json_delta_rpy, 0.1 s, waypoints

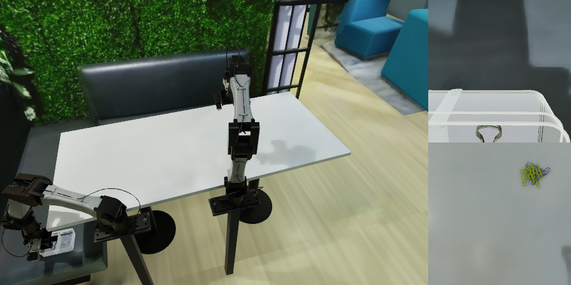R 267 -278 301, 45 -1 -89, -3 -100 -1, 92. L 151 633 -246, -9 -1 -100, 2 100 -2, 39. Camera -618 23 963, 71 -19 -68, -25 -97 0

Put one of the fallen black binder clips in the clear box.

{"right": {"position": {"x": 0.1, "y": 0.0, "z": 0.2}}, "left": {"position": {"x": -2.8, "y": -3.7, "z": -25.9}, "rotation": {"roll": -0.3, "pitch": -0.5, "yaw": -1.0}, "grip": 0.00}}
